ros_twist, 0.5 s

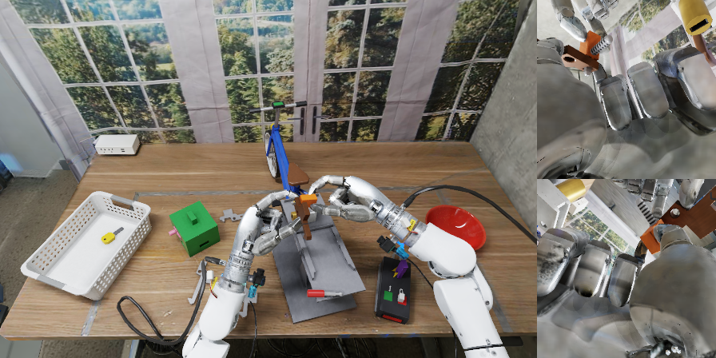R 498 -31 315, -19 97 -15, -98 -20 -4, 12, tips -33 -155 235, -33 -176 236, -11 -149 138, 9 -149 135, 27 -154 126. L 478 -1 309, 14 -93 33, 96 21 17, 40, tips -56 143 234, -55 193 234, -27 152 133, -6 155 129, 17 164 122. Camera 30 38 850, 70 4 -71, 5 -100 0

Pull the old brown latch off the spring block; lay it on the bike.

right_twist: {linear: {x: 0.003, y: -0.011, z: -0.003}, angular: {x: 0.00, y: 0.00, z: 0.00}}
right_gripper: {position: 0.000}
right_thumb: {thumb_x: 0.000, thumb_y: 0.000, thumb_z: 0.000}
right_index: {index_x: 0.000, index_y: 0.000, index_z: 0.000}
right_middle: {middle_x: 0.000, middle_y: 0.000, middle_z: 0.000}
right_ring: {ring_x: 0.000, ring_y: 0.000, ring_z: 0.000}
right_little: {little_x: 0.000, little_y: 0.000, little_z: 0.000}
left_twist: {linear: {x: -0.005, y: 0.012, z: 0.002}, angular: {x: 0.04, y: 0.02, z: -0.02}}
left_gripper: {position: 0.000}
left_thumb: {thumb_x: 0.000, thumb_y: 0.000, thumb_z: 0.000}
left_index: {index_x: 0.000, index_y: 0.000, index_z: 0.000}
left_middle: {middle_x: 0.000, middle_y: 0.000, middle_z: 0.000}
left_ring: {ring_x: 0.000, ring_y: 0.000, ring_z: 0.000}
left_little: {little_x: 0.000, little_y: 0.000, little_z: 0.000}
